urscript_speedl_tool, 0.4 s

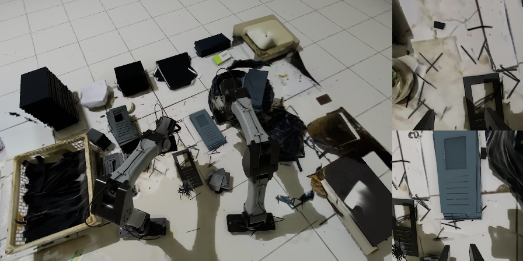R 94 813 516, -22 96 16, 91 14 38, 22. L -155 860 411, -5 93 35, 97 -4 24, 56. Camera 987, -2 87 50, 100 2 0

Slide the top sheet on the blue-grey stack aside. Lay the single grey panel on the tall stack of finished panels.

speedl(in_tool([0.026, -0.053, 0.099, 0.08, -0.11, -0.11]), a=5) # right
rq_move(226) # right
speedl(in_tool([-0.082, 0.045, 0.066, 0.06, 0.02, -0.08]), a=5) # left
rq_move(120) # left
